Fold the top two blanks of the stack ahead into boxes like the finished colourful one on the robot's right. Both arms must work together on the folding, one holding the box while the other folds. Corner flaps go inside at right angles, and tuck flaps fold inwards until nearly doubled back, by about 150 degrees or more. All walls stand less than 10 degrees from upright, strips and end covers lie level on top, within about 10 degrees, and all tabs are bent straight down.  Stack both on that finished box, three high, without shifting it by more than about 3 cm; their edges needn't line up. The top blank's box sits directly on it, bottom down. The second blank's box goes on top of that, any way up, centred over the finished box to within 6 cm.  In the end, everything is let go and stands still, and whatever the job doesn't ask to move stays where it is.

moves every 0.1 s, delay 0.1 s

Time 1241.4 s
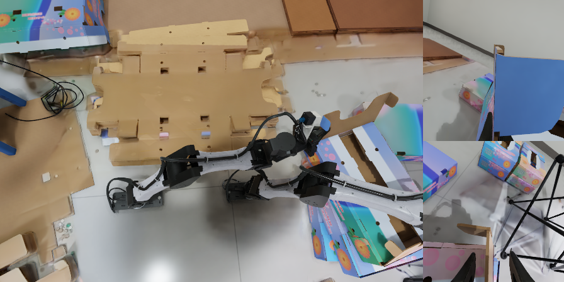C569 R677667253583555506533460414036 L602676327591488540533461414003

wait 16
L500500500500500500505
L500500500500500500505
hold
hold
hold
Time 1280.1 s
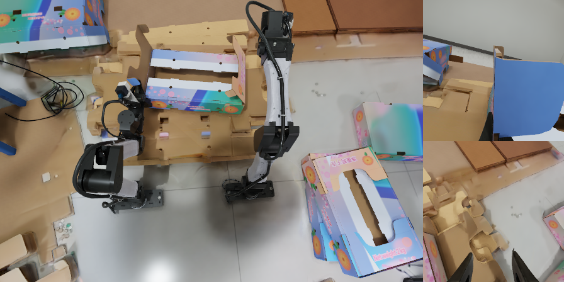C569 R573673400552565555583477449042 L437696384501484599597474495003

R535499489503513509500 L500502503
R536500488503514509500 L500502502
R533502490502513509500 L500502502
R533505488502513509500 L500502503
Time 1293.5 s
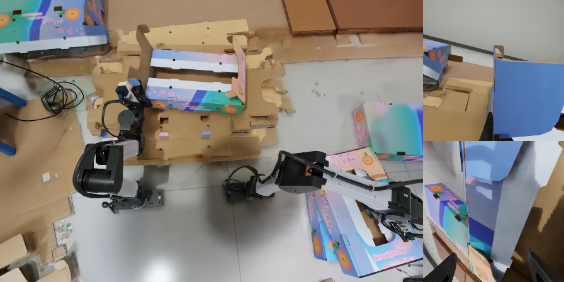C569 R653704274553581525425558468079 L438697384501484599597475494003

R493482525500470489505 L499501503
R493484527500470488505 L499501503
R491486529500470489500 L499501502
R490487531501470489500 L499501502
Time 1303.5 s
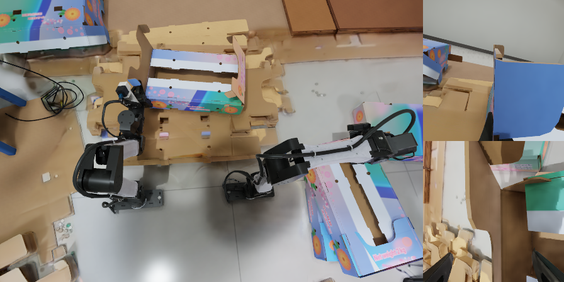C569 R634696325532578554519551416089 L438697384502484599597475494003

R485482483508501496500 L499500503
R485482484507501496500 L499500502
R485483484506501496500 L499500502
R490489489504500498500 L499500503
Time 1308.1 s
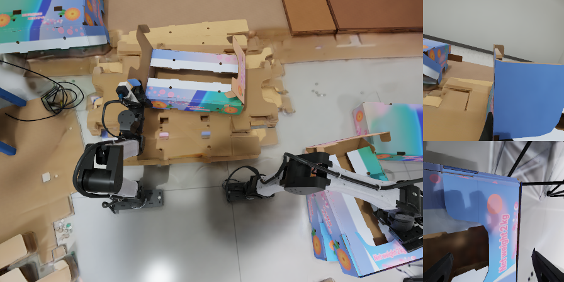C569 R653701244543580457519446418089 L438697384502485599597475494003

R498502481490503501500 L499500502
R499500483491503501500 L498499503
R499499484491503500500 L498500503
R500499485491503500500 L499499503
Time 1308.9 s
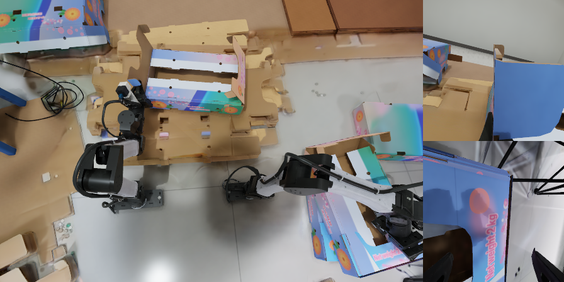C569 R653704237541574447520436426089 L438697384502485599597475494003

R500496493496503499500 L499500502
R500496494497503499500 L499500503
R500496494497503499500 L499499503
R500497495497503499500 L499500502
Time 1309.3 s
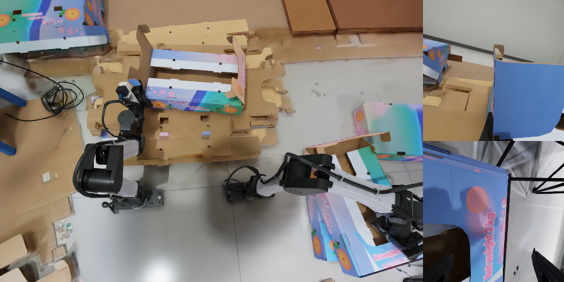C569 R653703236541574446520435427089 L438697384502485599597475494003

R501497496498502499500 L498499502
R500499498 L498500503
L498499503
L499500503
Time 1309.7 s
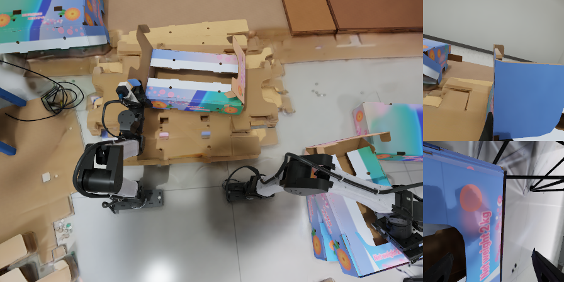C569 R653703235540572443518433428089 L438697384502485599597475494003

L499499502
L499499502
L498500503
R502504496500501500500 L498500503
R503509492500502501500 L499499503
R503513488500502502500 L499500503
R504514487500503503500 L498499503
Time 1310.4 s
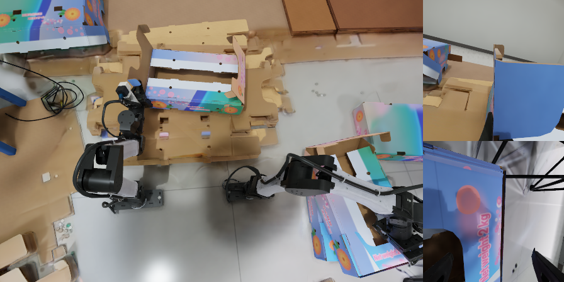C569 R654705234539572443517433428089 L438697384502485599597475494003

R505511487499503503500 L498499503
R507509487499502502500 L499499502
R508503486498502501500 L499499502
R509500485498503500500 L498499503
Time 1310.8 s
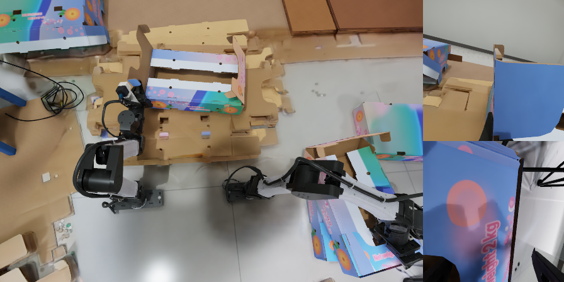C569 R654712230533575443519435426089 L438697384502485599597475494003

R508491487498502499500 L498499503
R506485489 L499499503
R504480491497500498500 L499499502
R504479492497499498500 L499499502
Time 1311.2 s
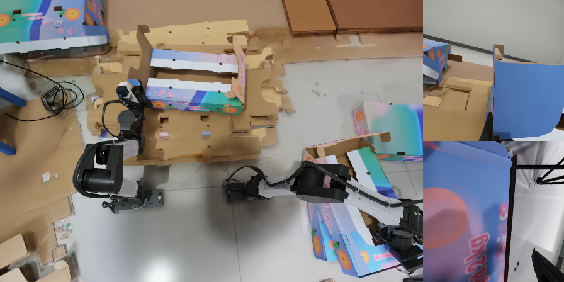C569 R656712226532574441517434427089 L438697384502485599597475494003

R503482493496498498500 L498499503
R503482493496498498500 L498499503
R503481492497497498500 L499499502
R504478491497497497500 L499499502
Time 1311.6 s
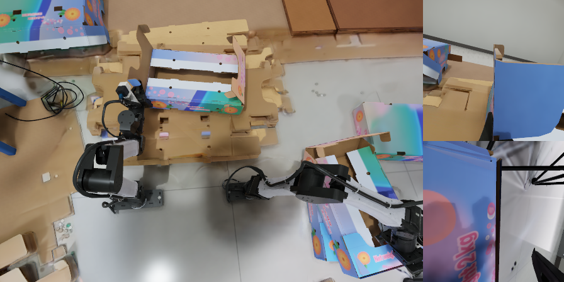C569 R657710225532573440517433428089 L438697384502485599597475494003

R505476490498497496500 L499499502
R506477491499496496500 L499499502
R507478492500495496500 L499499502
R507480493502494496500 L499499502
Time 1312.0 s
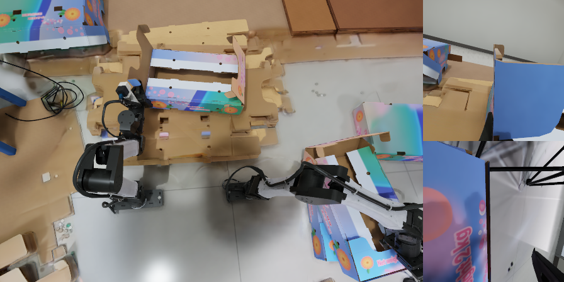C569 R657706221535571439515431429089 L438697384502485599597475494003

R507483494503494497500 L499499502
R506485494504493497500 L499499502
R507487494506493497500 L499499502
R508489493509492496500 L499499502
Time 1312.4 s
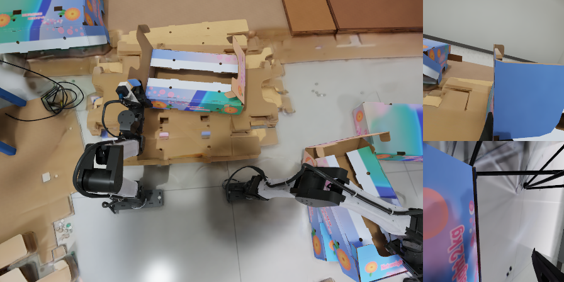C569 R658703218539572442516433427089 L438697384502485599597475494003

R509490492511492496500 L499499502
R509490493512492496500 L499499502
R509491495511492495500 L500499502
R510492496510492495500 L499499503
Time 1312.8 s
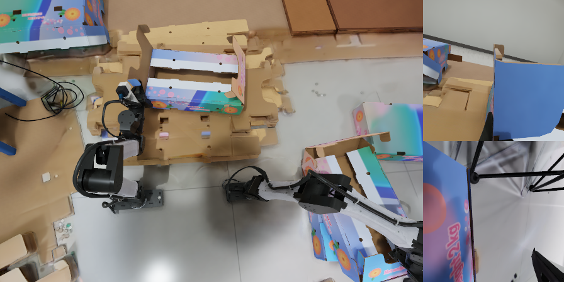C569 R659702214541577452517442421089 L438697384502485599597475494003

R509492497509493495500 L499499502
R509493497509493495500 L499499502
R507493501506494496500 L499499502
R506492503504494496500 L499499502
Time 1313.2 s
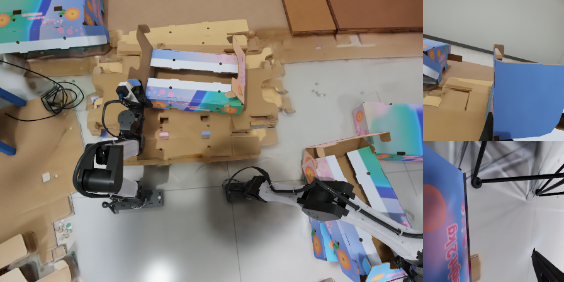C569 R660702211545580460517449416089 L438697384502485599597475494003

R504492510500495497500 L499499502
R502492513497496497500 L499499502
R499493517495496497500 L499499502
R494487520494497497500 L499499502
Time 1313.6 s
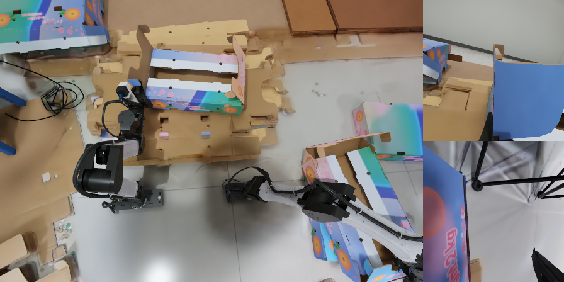C569 R661705211546580462517450415089 L438697384502485599597475494003

R491471525492496495500 L500499502
R487463527491495493500 L500499502
R483461525491494492500 L499499502
R480463523492494491500 L499499503
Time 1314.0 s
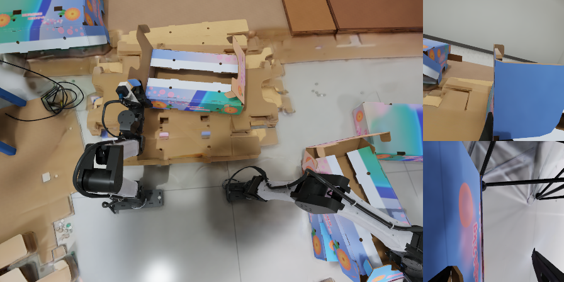C569 R658703216550576459517445418089 L438697384502485599597475494003

R479466522493493492500 L499499502
R479469523495492493500 L499499502
R480470522495491492500 L499499502
R481470522495491491500 L499499502
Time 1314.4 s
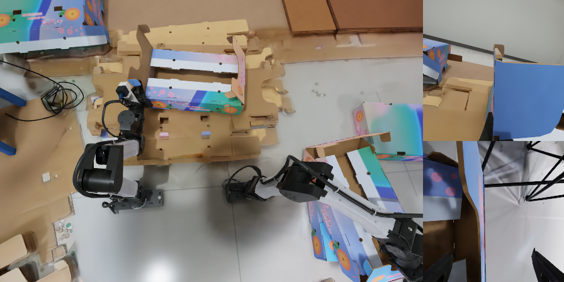C569 R652696221556570456516438423089 L438697384502485599597475494003

R487476518497492494500 L499499502
R492482512498494496500 L499499502
R497488508499495497500 L499499502
R497491507499496498500 L499499502
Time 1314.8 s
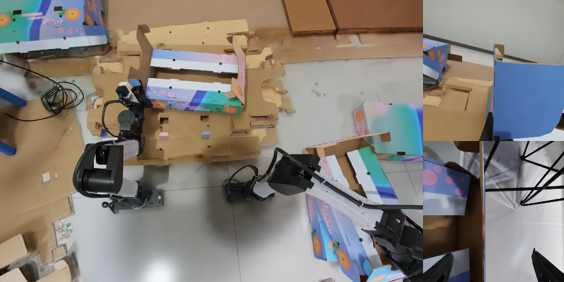C569 R648691224562566457516436425089 L438697384502485599597475494003

R497489507499496498500 L499499502
R498489507499497498500 L499499502
R498490506499497498500 L499499502
R498493504 L499499502
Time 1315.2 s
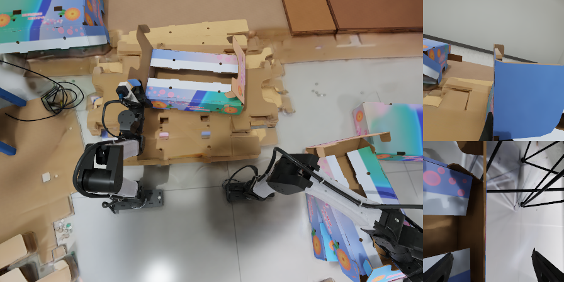C569 R648690225563565457517435426089 L438697384502485599597475494003

R499497503 L500499502
L500499502
R499502500 L499499502
R499502500 L499499502
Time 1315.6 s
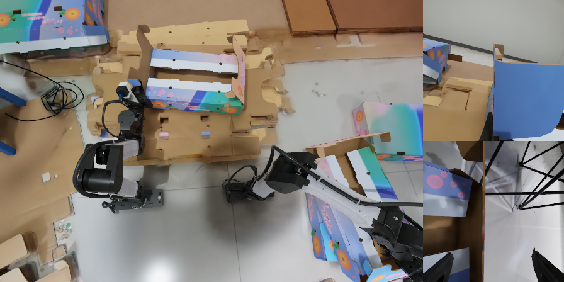C569 R648688226565564458517435426089 L438697384502485599597475494003

R499502500 L499499502
R499502500 L499499502
L499499502
L500499502
L500499502
L500499502
R501501514507502501500 L500499502
R502501530515504502500 L500499502
R505494526513504499500 L499499502
R513484530514505495500 L499499502
R511488535518506497500 L500499502
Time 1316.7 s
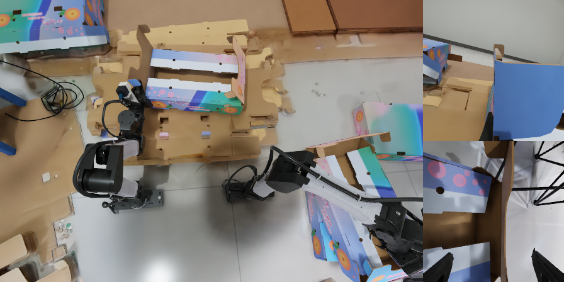C569 R645691234559573465519446418089 L438697384502485599597475494003

R512491530515505497500 L500499502
R515493531517505497500 L499499502
R514497536520506499500 L499499502
R514497530517505499500 L500499502
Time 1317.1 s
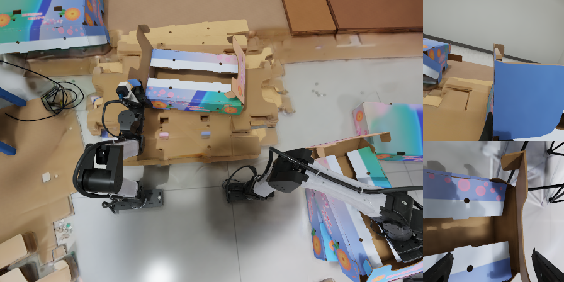C569 R645689244556579475516460410089 L438697384502485599597475494003

R515496533518505498500 L500499502
R514497537521506499500 L500499502
R514498532517505499500 L499499502
R515498532519507499500 L500499502
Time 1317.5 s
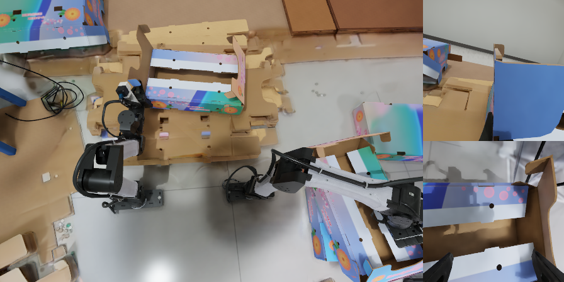C569 R646689255554583487512477403089 L438697384502485599597475494003

R513499533521509500500 L500499502
R514501532523512499500 L500499502
R514503528523515499500 L499499502
R513505521522518500500 L499499502
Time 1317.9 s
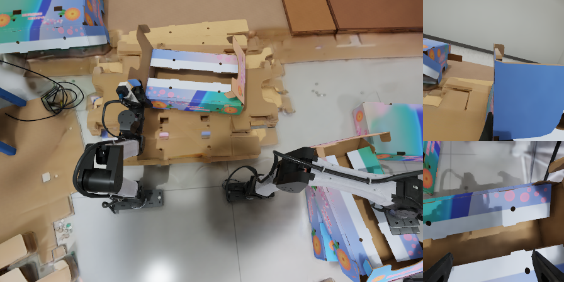C569 R647689264553585499503496400089 L438697384502485599597475494003

R512508518522520501500 L499499502
R512510515522521501500 L500499502
R511512513521522501500 L500499502
R511514511521522502500 L500499502
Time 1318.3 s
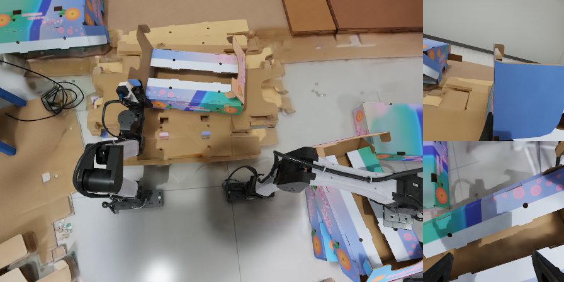C569 R649690268553584505483516403089 L438697384502485599597475494003

R510514511521522502500 L500499502
R510512510520522501500 L500498502
R509513510520522502500 L499499502
R508512510519522501500 L499499502
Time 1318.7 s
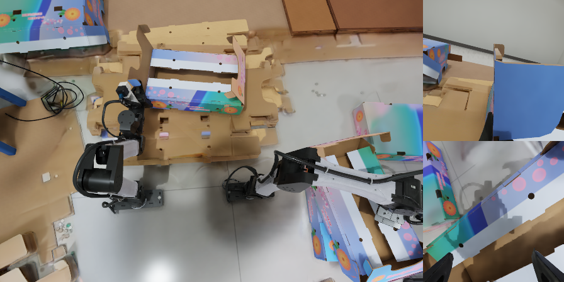C569 R650694270553584508462533414089 L438697384502485599597475494003

R509510510519522501500 L499499502
R507510510519522501500 L500499502
R507508510519522500500 L500498502
R506510510519522500500 L500498502
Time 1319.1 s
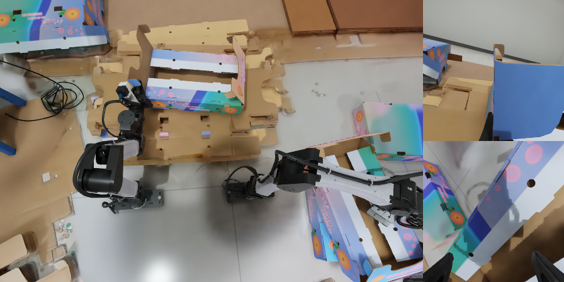C569 R652699271553584511443545431089 L438697384502485599597475494003

R506508511519522500500 L499498502
R505507510518521499500 L499499502
R505506510516519499500 L500498502
R504505509513516500500 L500499502
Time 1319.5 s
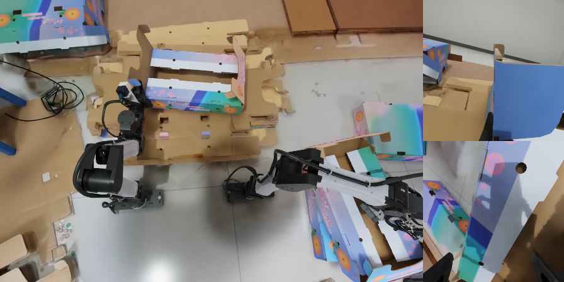C569 R653704272555582513429555455089 L438697384502485599597475494003

R504501508509511499500 L500498502
R504501507508509499500 L499499502
R504501506507509498500 L499498502
R505502507508509498500 L500498502
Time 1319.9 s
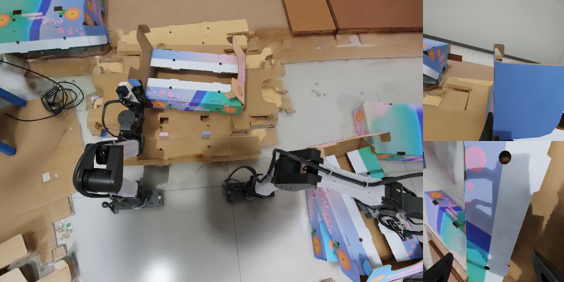C569 R653706273556582514424557470089 L438697384502485599597475494003

R504503507508510499500 L500498502
R504501507507507499500 L500498502
R504498506504504499500 L500498502
R504495505502502498500 L500498502
